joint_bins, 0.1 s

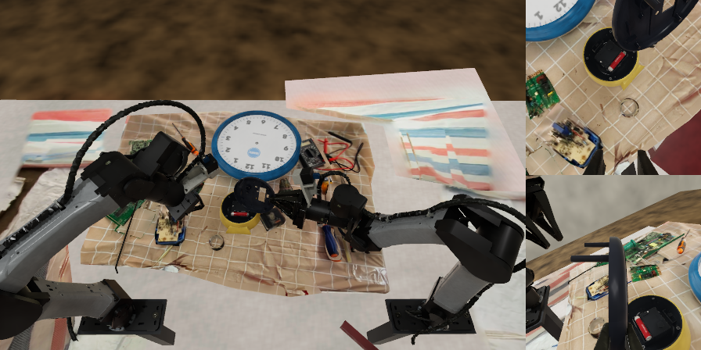R joints 52 100 40 55 -19 18, 249 6 183, 33 94 -7, 89 -33 -33, 11. L joints -41 74 77 -67 5 10, 214 195 231, 27 -36 -89, -79 -62 1, 25. Camera -146 42 876, 56 -1 -83, 0 -100 1

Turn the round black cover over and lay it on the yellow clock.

129 132 134 123 130 90 0 128 128 128 128 128 128 71
